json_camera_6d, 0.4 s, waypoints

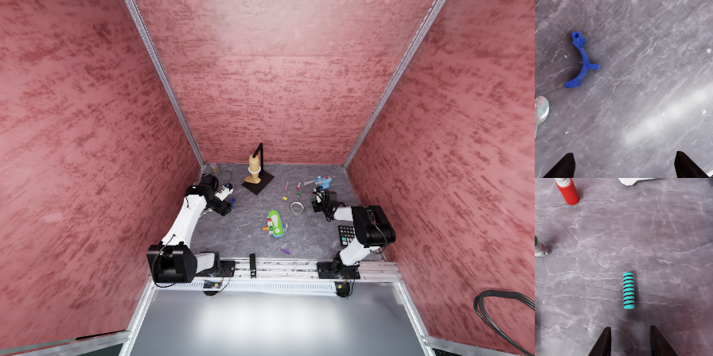R 313 161 980, -16 -5 99, 98 -16 15, 29. L -230 155 789, 18 41 90, 85 39 -35, 74. Camera 873, 1 -64 -77
{"right": {"position": [0.313, 0.161, 0.980], "rotation": [-0.146, -0.986, -0.077, 0.976, -0.157, 0.153], "gripper": 0.029}, "left": {"position": [-0.230, 0.155, 0.789], "rotation": [0.495, -0.823, 0.279, 0.851, 0.394, -0.348], "gripper": 0.074}}

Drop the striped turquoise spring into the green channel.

{"right": {"position": [0.306, 0.151, 0.999], "rotation": [-0.152, -0.984, -0.097, 0.974, -0.165, 0.153], "gripper": 0.029}, "left": {"position": [-0.230, 0.155, 0.789], "rotation": [0.497, -0.823, 0.277, 0.850, 0.396, -0.348], "gripper": 0.075}}
